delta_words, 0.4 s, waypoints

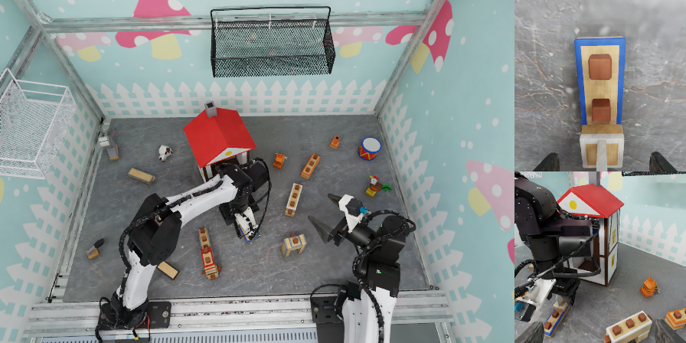R 185 744 330, -73 11 67, 68 0 74, 83. L -42 940 386, 0 100 0, -88 0 -47, 66. Camera 986, 1 86 51, 100 -2 0

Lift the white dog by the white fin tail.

R tipaway 0 close 1 L left 2 down 13 away 4 tipaway 0 close 1
